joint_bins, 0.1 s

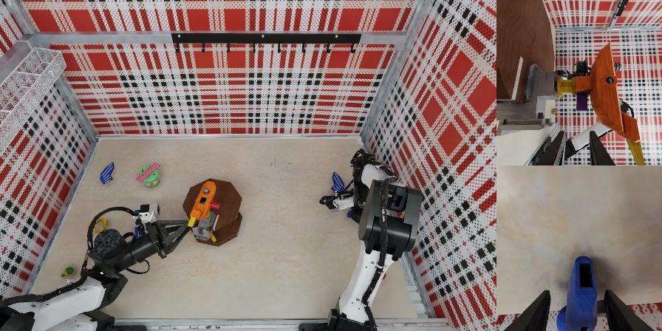R joints -16 119 83 -53 15 -96, 357 -457 22, -5 -25 -97, 98 -20 0, 53. L joints -22 64 8 55 37 -89, 238 99 184, 51 -86 0, -1 -1 100, 22. Camera -124 -61 876, 64 -1 -77, -1 -100 1

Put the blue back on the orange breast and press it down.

128 128 128 128 128 128 150 128 128 128 128 128 128 60
